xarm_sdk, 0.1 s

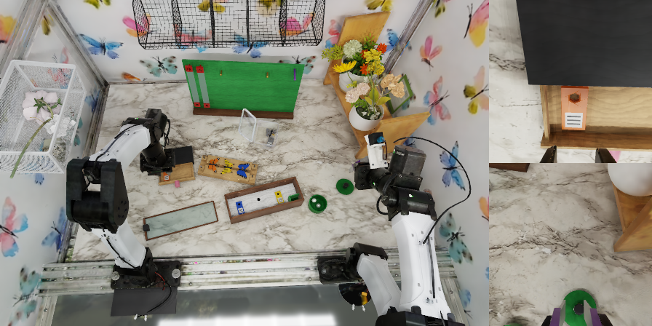R 259 -325 175, 70 6 -71, 8 -100 0, 30. L 313 275 51, -5 1 -100, 16 -99 -2, 28. Camera -91 16 901, 45 -1 -89, -3 -100 0
right.set_servo_cartesian([259.5, -325.0, 175.1, -179.9, -44.8, 4.7])
right.set_gripper_position(274)
left.set_servo_cartesian([313.1, 274.9, 50.7, -178.7, 2.7, 9.1])
left.set_gripper_position(250)

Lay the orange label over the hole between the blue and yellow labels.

right.set_servo_cartesian([259.5, -324.9, 175.1, -179.8, -44.8, 4.7])
right.set_gripper_position(261)
left.set_servo_cartesian([319.3, 275.2, 57.6, -180.1, 0.2, 8.1])
left.set_gripper_position(261)
